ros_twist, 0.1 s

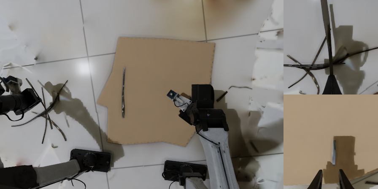R 311 -193 58, -3 0 -100, 86 -51 -2, 29. L 271 465 80, -4 -4 -100, 64 -77 1, 2. Camera 397 -13 746, -8 4 -100, 11 -99 -5

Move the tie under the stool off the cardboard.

right_twist: {linear: {x: 0.002, y: -0.002, z: -0.044}, angular: {x: -0.01, y: -0.02, z: -0.02}}
right_gripper: {position: 0.029}
left_twist: {linear: {x: 0.029, y: -0.141, z: 0.005}, angular: {x: 0.00, y: -0.03, z: -0.20}}
left_gripper: {position: 0.000}
